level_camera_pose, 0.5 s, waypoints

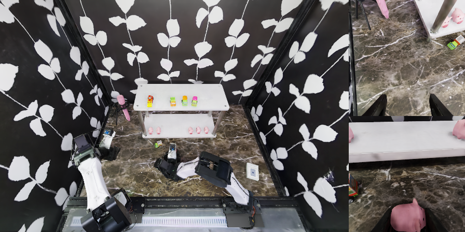R 3 889 419, 8 37 93, 100 0 -9, 44. L -319 727 355, 16 77 62, 97 0 -24, 57. Camera 906, 1 78 63, 100 -1 0
R501722355508537593600500491044 L420682339516577562597500476057

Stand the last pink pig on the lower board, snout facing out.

R501722355509536593600500491081 L420682339516577562597500476058
